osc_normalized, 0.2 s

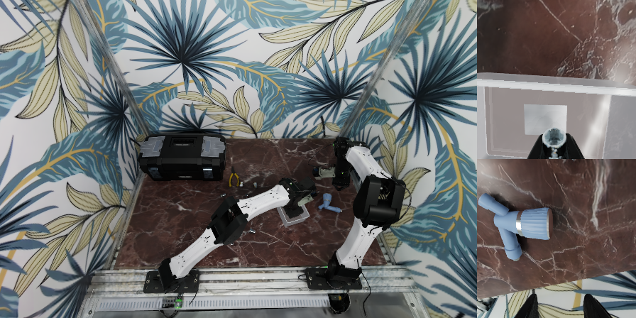R 354 -408 112, -9 -24 -97, 94 -34 0, 38. L 266 -187 48, 12 -25 -96, -94 -33 -4, 16. Camera -91 64 896, 61 -2 -79, -2 -100 1

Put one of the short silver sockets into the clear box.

[0.000, 0.000, 0.000, 0.000, 0.000, 0.000, 0.16, 0.006, -0.014, -0.037, -0.021, -0.008, 0.000, 1.00]
